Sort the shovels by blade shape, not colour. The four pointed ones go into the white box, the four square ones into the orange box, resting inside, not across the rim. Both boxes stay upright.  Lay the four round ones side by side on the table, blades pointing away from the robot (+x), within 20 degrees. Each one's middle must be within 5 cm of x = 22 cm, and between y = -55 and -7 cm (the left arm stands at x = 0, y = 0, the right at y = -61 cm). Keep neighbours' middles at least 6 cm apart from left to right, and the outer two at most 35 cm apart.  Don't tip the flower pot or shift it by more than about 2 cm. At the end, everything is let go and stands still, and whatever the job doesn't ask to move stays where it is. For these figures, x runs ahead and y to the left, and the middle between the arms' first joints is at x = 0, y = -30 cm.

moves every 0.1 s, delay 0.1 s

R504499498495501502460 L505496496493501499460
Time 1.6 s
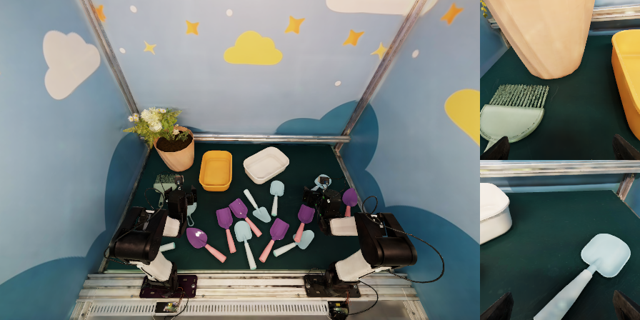C550 R596701376508538592600499492091 L436703375482534592598508516091

R507499495490502504460 L509493491486502498460
R516498491484504506471 L519486485480503497472
R524496489481505509492 L526484479476503496492
R530503482476506510500 L530496470470504495495
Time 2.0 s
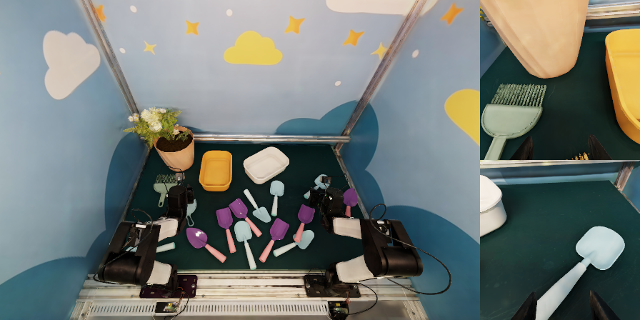C550 R599700374510546588599500489047 L439696374485541590599508513046

R530512475472505511500 L527507461465502496500
R529517470470505512500 L524510456463502497500
R528517469470505512500 L525507454464502497500
R528514468471505511500 L525502454466502497500
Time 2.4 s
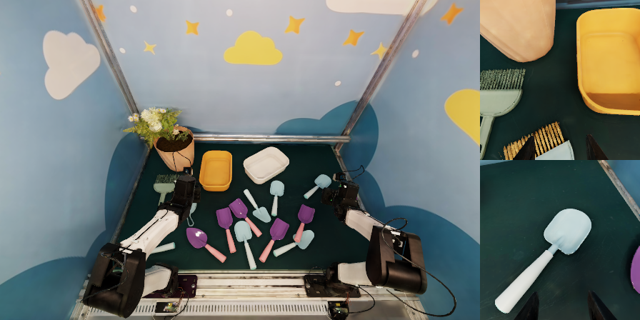C550 R612700370513565575597505478045 L450692367493564577600506505044

R527513468471504510500 L526498454467502496500
R526516468471504510500 L525497454468502496500
R522517468472504509500 L523500457469502496500
R514514473477502507500 L516504462474501498500
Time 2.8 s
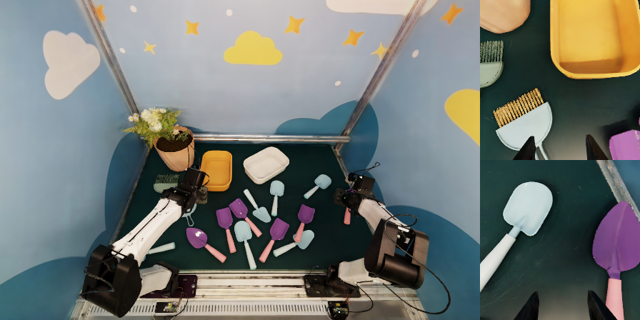C550 R624702363513582556594506468045 L460687357499581558600502499044

R510511476480502506500 L513504466477501498500
R510508479483502505500 L511502471480501498500
R512505482484503504500 L512499476482501497500
R511504484486503503500 L511498480485501498500
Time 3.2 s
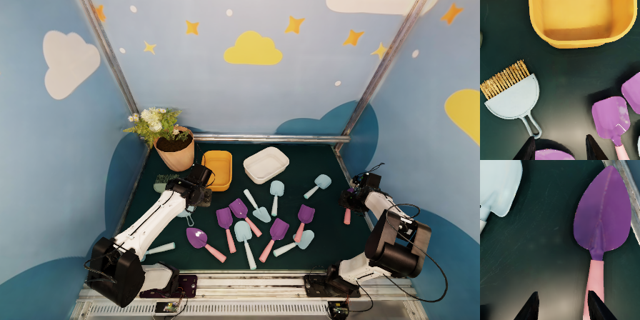C550 R629705358510591540593506463045 L465687349503591541600499496044

R509503487488502502500 L509499482487501498500
R507503487488502502500 L507499484488501498500
R508503488488503502500 L507499486488501498500
R508503488488504502500 L507499487488501498500
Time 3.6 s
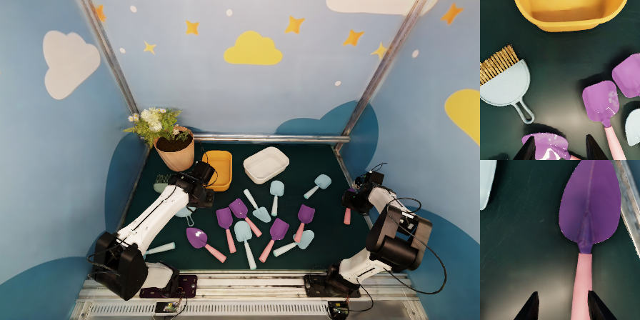C550 R632706356509595531592504460045 L468686345506595530600496495044

R508503488487504502500 L507499488487502498500
R507503488488504502500 L506499488488502498500
R505502490491503502500 L504499490491501499500
R502501490493503501500 L501500491494501500500
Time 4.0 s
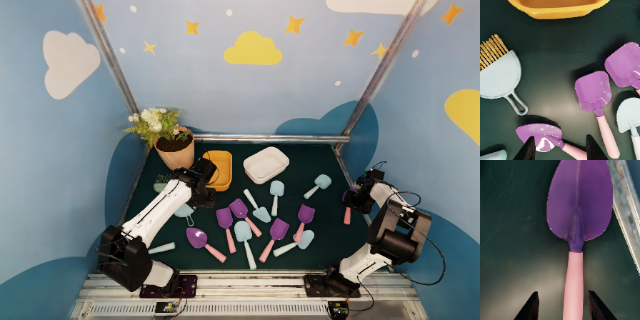C550 R634707355509597523591502458045 L470686343509597522600493494044

R501500491495502501500 L500500493496500500500
R501499493496502501500 L499499495497500500500
R501499495496502501500 L499499496497500500500
R501498495497502501500 L499499496497500501500
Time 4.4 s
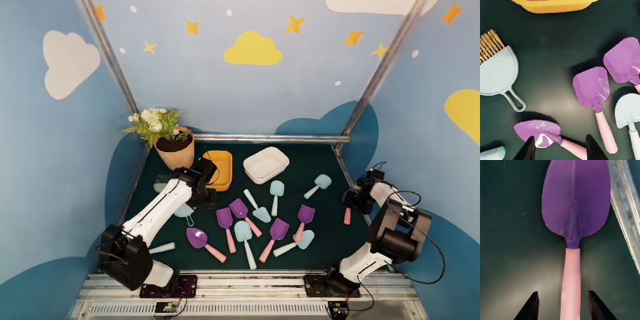C550 R634707354509597520590501457045 L470686342509598519599492494044

R501499496497502501500 L499499497
R501500497
R500500498
hold
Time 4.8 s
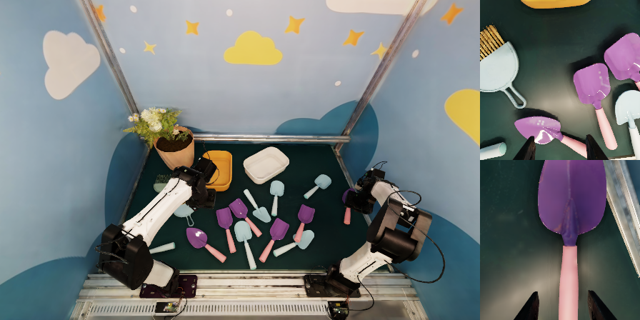C550 R634706353509598518590500456045 L470685341509598517599492494044

hold
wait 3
R504511499
R507521497501501499500
R506528496
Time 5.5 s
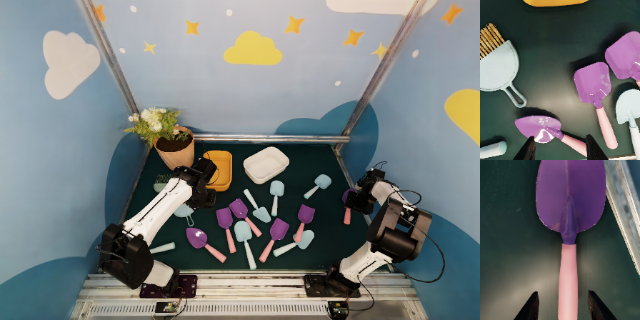C550 R635707353509598518589500455045 L470685341508598517600492494044

R502531496
R501525500
R501519502
R501514502
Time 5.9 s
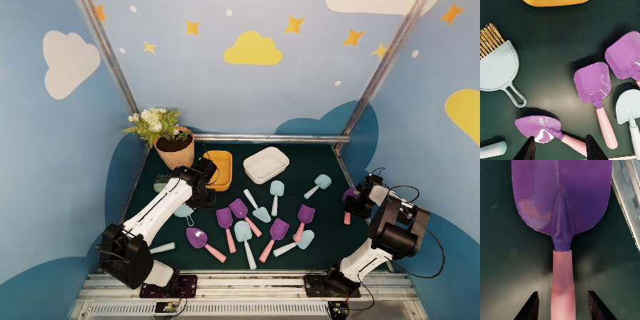C550 R636715351508598517589500454045 L470685341508598517600492494044

R500512500
R499510499
R498510498
R498509497
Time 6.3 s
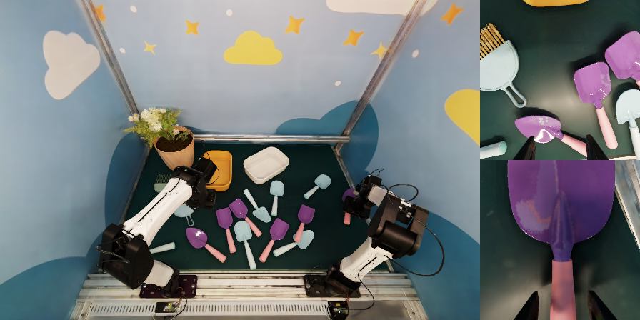C550 R636716352509598518589500454045 L470685341508598517600492494044

R498509497
R497508496499499501464
R497508496499499501464
R497507496499499501481
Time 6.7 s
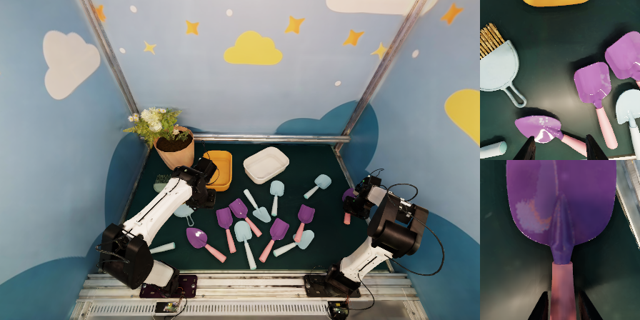C550 R637717352510598518589500454025 L470685341508598517600492494044

R497507496499499501489
R497506496499499501489
R498506496499499501489
R498496496
R498486496
R498472496
R498459497
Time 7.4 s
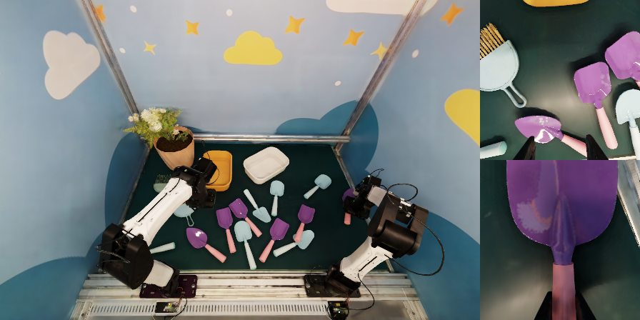C550 R636717352509598517589500453021 L470685341508598517600492494044

R499461500
R499470501502498498490
R498483499
R498490498
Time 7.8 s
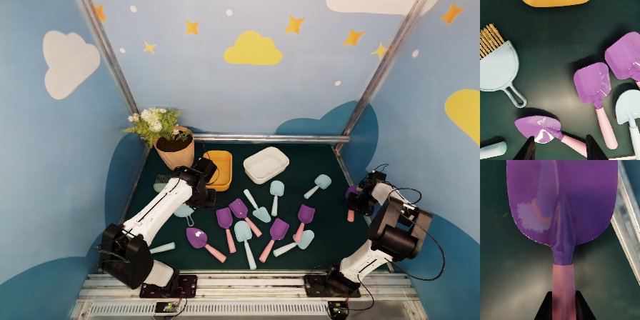C550 R637709352509598517588500453021 L470685341509598517600492494044

R499490500
R499489502
R500489503
R501490503
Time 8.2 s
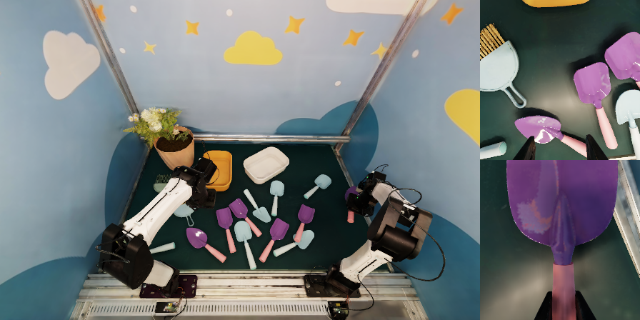C550 R636709351508598516589500454021 L470685341509598517600492494044

R502493503
R501498501
hold
hold
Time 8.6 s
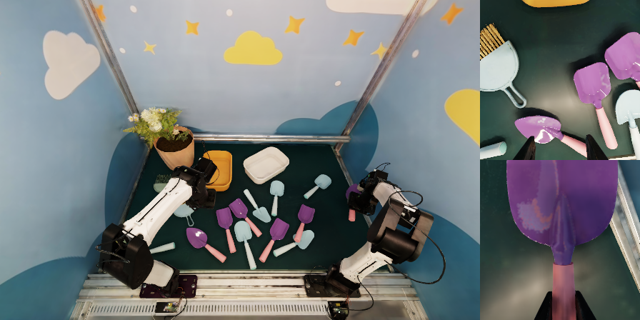C550 R636707352509598518589500455021 L470685341509598517600492494044

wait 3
R490498506503503502490
R481495512505506503490
R470492519507507504490
R464491523508508504490
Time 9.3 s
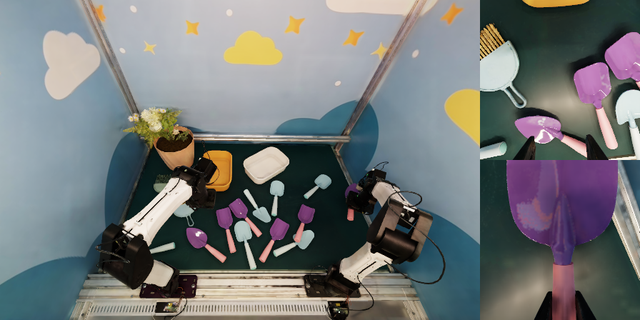C550 R634706353509598519589501454021 L470685341509598517600492494044

R462492525508509505490
R462494525507510505490
R462494525507511506490
R463493526507511505490
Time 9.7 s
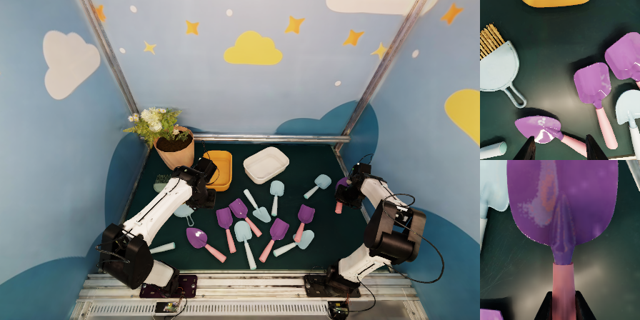C550 R621703360507597524587506451021 L470685341509598517600492494044

R465491528508511505490
R466489531508511504490
R467490531508511504490
R467492531507510504490
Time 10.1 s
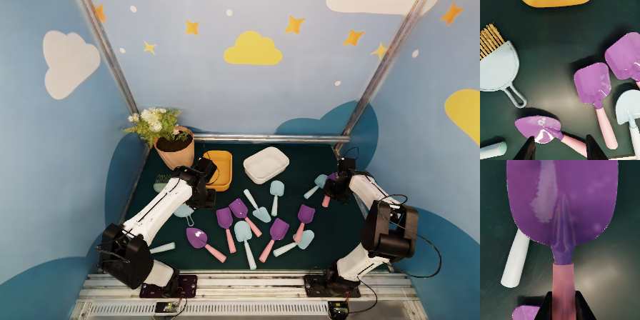C550 R608700367505596529584512447021 L470685341509598517600492494044

R468497530506510504490
R468500529505510504490
R467500529504510504490
R467499530505510504490
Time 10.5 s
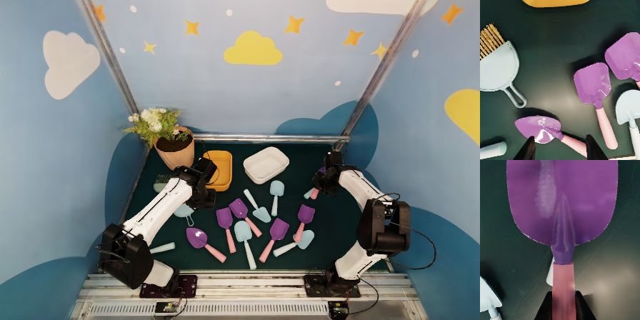C550 R597697375503594534581518444021 L470685341509598517600492494044

R467499531505510503490
R467500530505511503490
R467501530505510503490
R467501530505510504490
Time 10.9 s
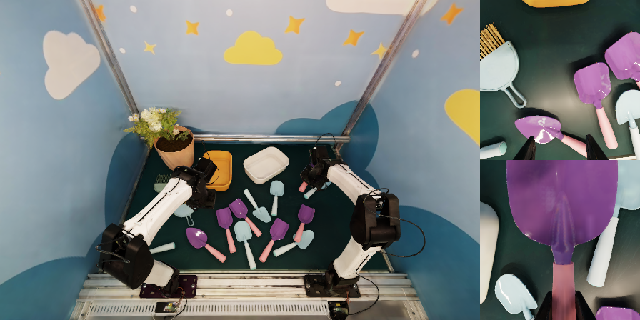C550 R585695383502592538577523441021 L470685341509598517600492494044

R468501530505510504490
R467501531505510504490
R466501531505510503490
R466502530505509503490
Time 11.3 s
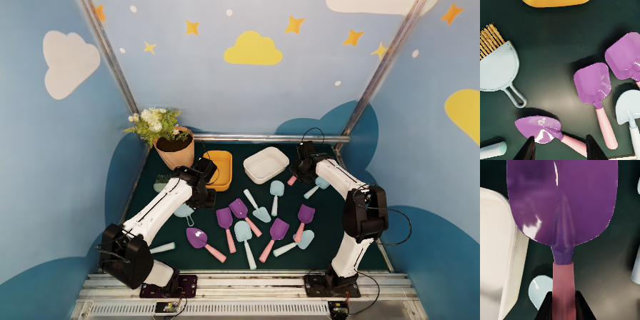C550 R573693391500590543573529438021 L470685341509598517600492494044

R466503529504509503490
R467505528504509504490
R467506528503510504490
R467508526503509503490
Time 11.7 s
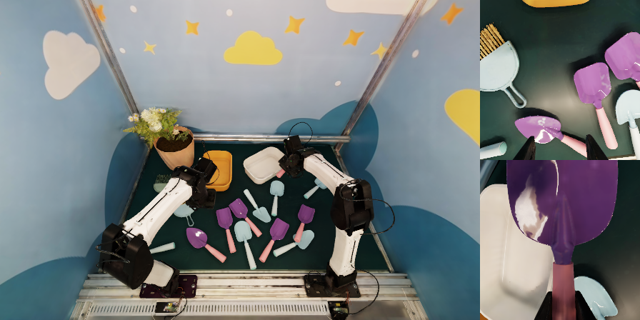C550 R560691400499588548569536437021 L470685341509598517600492494044

R466508526503509503490
R466509525503509503490
R466511525502509503490
R466512525502509503490
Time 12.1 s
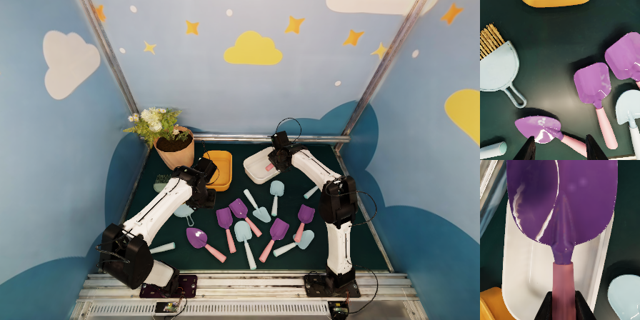C550 R548690408497585553564542435021 L470685341509598517600492494044

R476514518501508502490
R476516517501508502490
R475518518501508502490
R479516518501507502490
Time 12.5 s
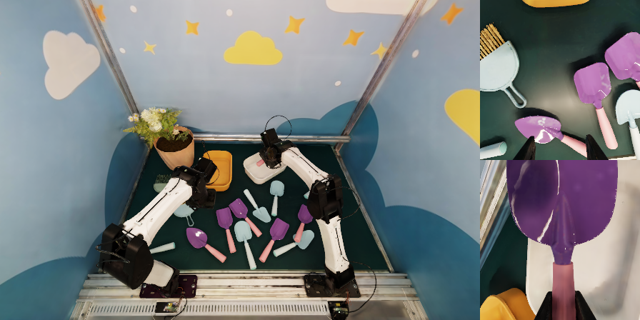C550 R538690414496583556559547434021 L470685341509598517600492494044

R477521516501507502490
R477525515501508502490
R483527514502508502490
R489532509501507501490
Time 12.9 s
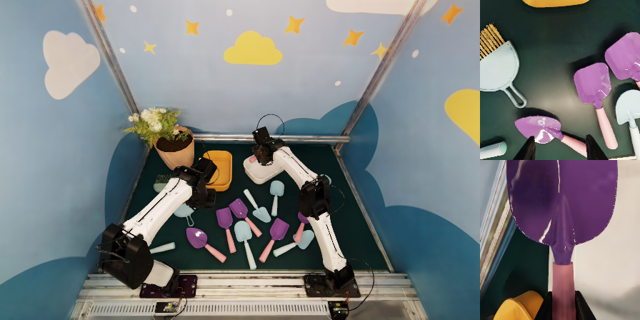C550 R529691420495580559554552434021 L470685341509598517600492494044

R497539504500506500490
R500543506501505500490
R501543506501504500490
R501532506502503501490
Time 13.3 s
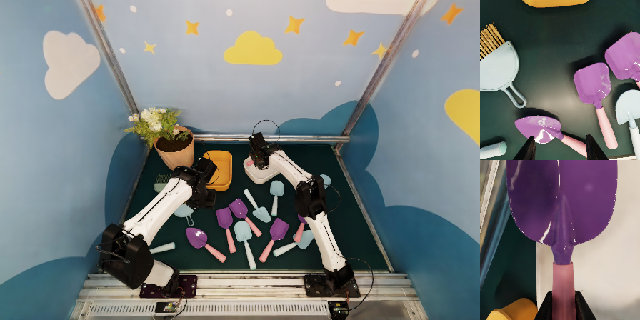C550 R528701419497582557552550431021 L470685341509598517600492494044

R502521508504503501490
R503518507504503501490
R504515506504502501490
R503510505504502501490
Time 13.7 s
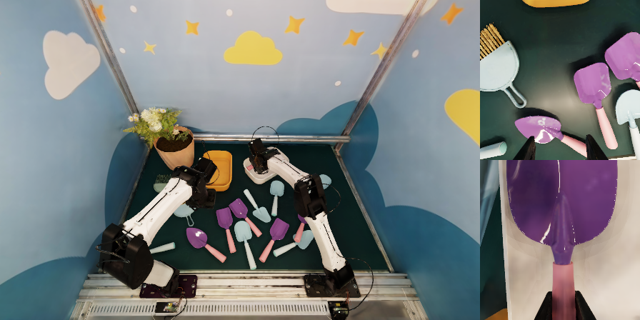C550 R528709419497582557552550430021 L470685341509598517600492494044

R503506505504502501490
R504502506505502502490
R504501506505502502490
R505499506504502501490
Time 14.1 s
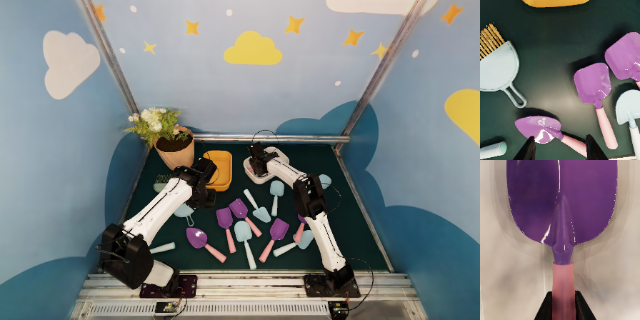C550 R529714418497582557552550430021 L470685341508598517600492494044

R503495506504502501490
R502493506504502501490
R502493506504502501490
R503493505504502501490
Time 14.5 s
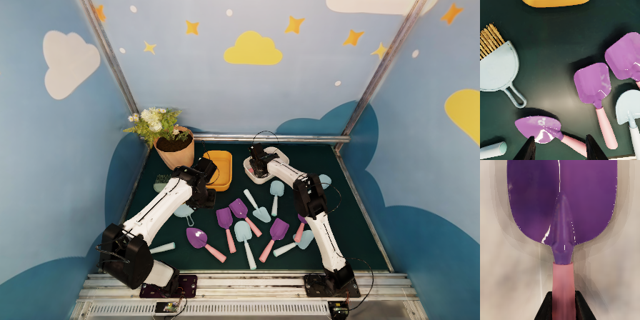C550 R529714418497582557552550430021 L470685341508598517600492494044

R503493505504502501490
R503494504503502501490
R503493504503502501490
R502494503
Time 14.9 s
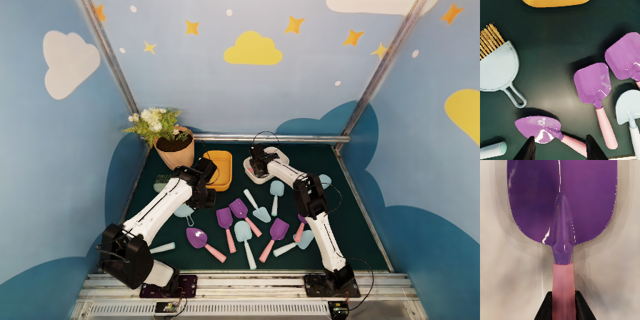C550 R529714419497581559551552431021 L470685341508598517600492494044

R502496502
hold
R500502499
R500503498
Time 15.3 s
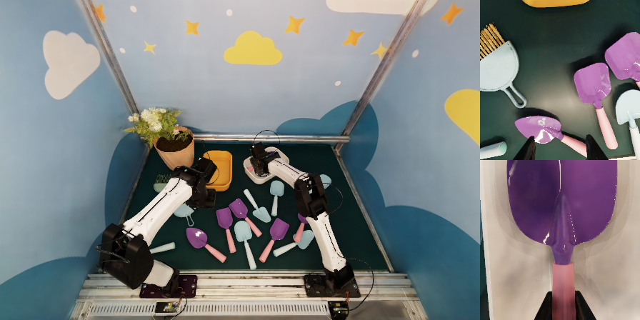C550 R530712420497580561550554432021 L470685341508598517600492494044

R500503498
R500503499
hold
hold
R500501500499499499515 L501500499
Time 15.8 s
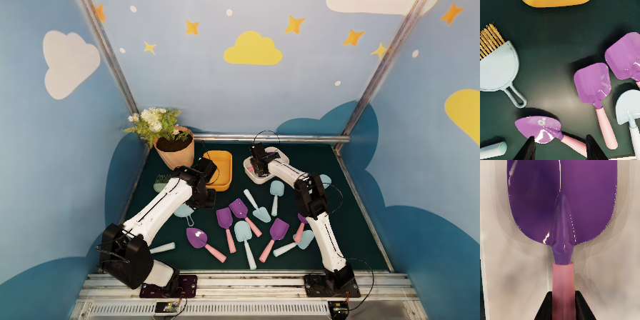C550 R530713420497580560550553431021 L470685341508598517600492494044

R500501500499499499515 L501500499500499500500
R499486500499500500512 L502500498
R499471500 L503501497500497500500
R500458498499498499510 L507504494500496501500
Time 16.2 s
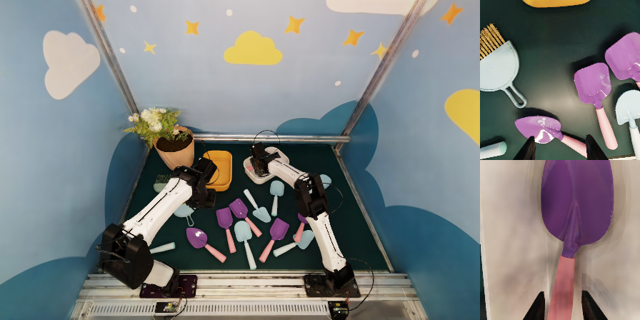C550 R530711420498580560550553431034 L470685341508598517600493494044

R502454494497497498510 L510507491500495501500
R507458483494496497506 L511510488500494501500
R511461474492494495500 L510514486499493501500
R515469464490492495500 L509513487500492501500
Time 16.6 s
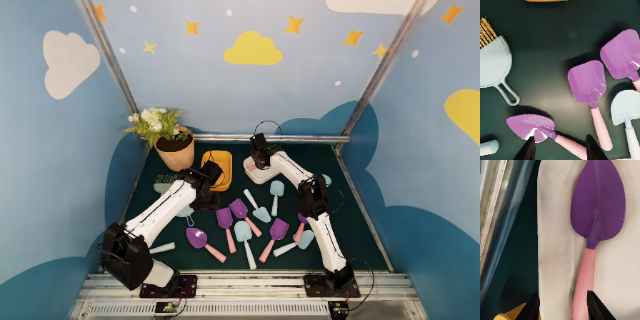C550 R530697420497580561550553432044 L474687339507598517600494496044

R515474460490490495500 L510512488501492501500
R516482455489490495500 L510511488501492501500
R516491453489489495500 L510511488501492501500
R515498452488489495500 L509511488501492501500
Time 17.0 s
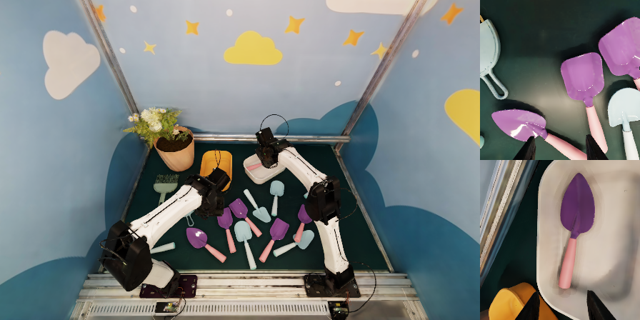C550 R535685409497583556556548432044 L478691335505598517600495501044

R515501452488489495500 L508513488501493501500
R515501454489489496500 L508513488501493501500
R516501453490489497500 L508514489501493501500
R516502453490489497500 L509513489501493501500
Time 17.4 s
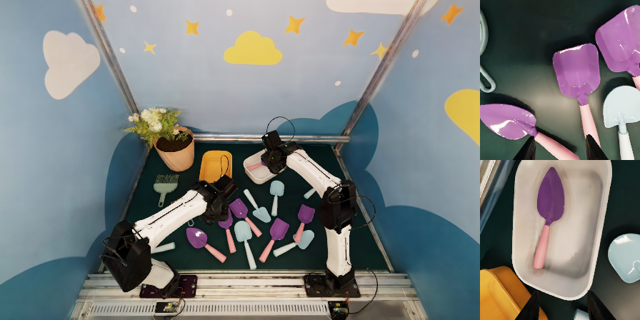C550 R541682396497587549563539433044 L482694331503598517600496505044

R515503453490489497500 L508515489500493501500
R514504454490489497500 L508516488500492502500
R514507452490489497500 L507517488500492502500
R515509452490489498500 L508517488500493502500
